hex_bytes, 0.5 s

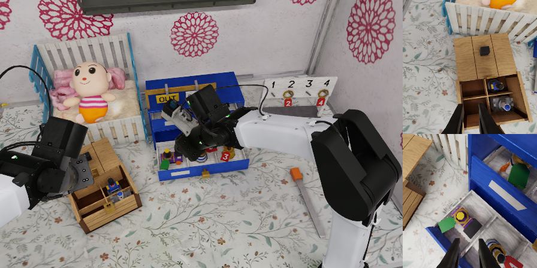R -53 637 518, -53 75 40, 59 -1 81, 25. L -292 588 384, -24 81 54, 91 0 41, 21. Camera 745, 0 76 66, 100 0 0

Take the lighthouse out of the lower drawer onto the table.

6459FC6697E77E9825966800800800800800800C58
